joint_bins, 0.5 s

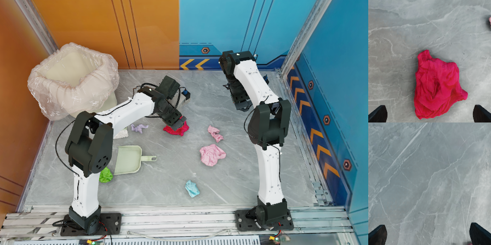R joints 12 134 131 -88 23 94, 450 -276 128, 6 -40 -91, -99 -14 0, 91. L joints -35 118 94 -42 5 14, 395 14 87, 28 -30 -91, -76 -65 -2, 92. Camera -110 1 851, 53 -3 -85, -3 -100 2

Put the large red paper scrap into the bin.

122 128 130 127 128 127 253 125 133 127 133 130 130 255
